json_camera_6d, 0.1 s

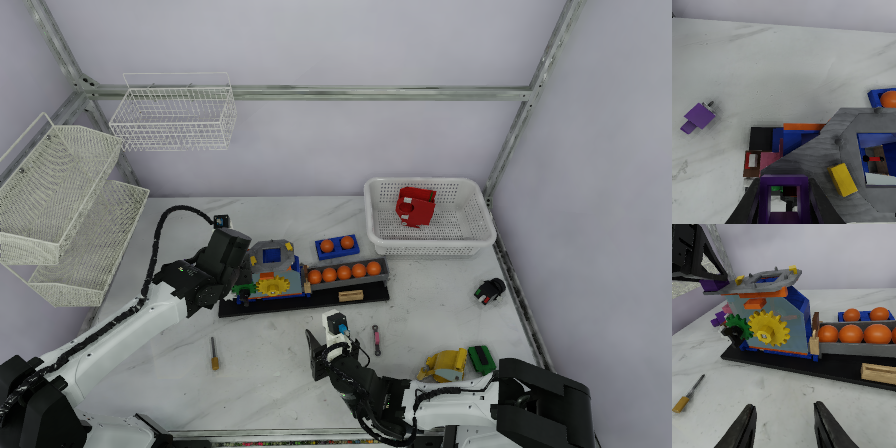R -39 231 786, -49 -49 72, 87 -23 43, 41. L -236 89 834, -12 -9 99, 99 -8 11, 32. Camera 891, 1 -65 -76
{"right": {"position": [-0.039, 0.231, 0.786], "rotation": [0.052, -0.840, -0.541, 0.872, -0.226, 0.435], "gripper": 0.041}, "left": {"position": [-0.236, 0.089, 0.834], "rotation": [-0.074, -0.992, -0.100, 0.991, -0.085, 0.108], "gripper": 0.032}}

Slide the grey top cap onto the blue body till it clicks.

{"right": {"position": [-0.039, 0.231, 0.786], "rotation": [0.053, -0.839, -0.541, 0.871, -0.226, 0.435], "gripper": 0.042}, "left": {"position": [-0.252, 0.090, 0.834], "rotation": [-0.070, -0.993, -0.099, 0.992, -0.079, 0.096], "gripper": 0.000}}
